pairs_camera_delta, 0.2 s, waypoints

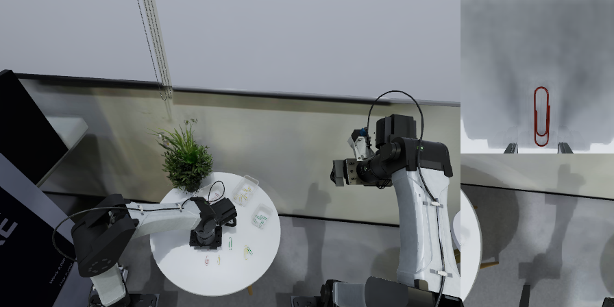R 340 67 629, 1 26 97, 100 1 -1, 92. L -80 322 776, -3 65 76, 100 2 2, 27. Camera 806, 1 -70 -72

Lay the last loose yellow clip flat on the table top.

R: position x=+0 y=+0 z=+0 | L: position x=+50 y=-27 z=-32 rotation rx=+0.9 ry=+1.6 rz=-0.7 grip=+1
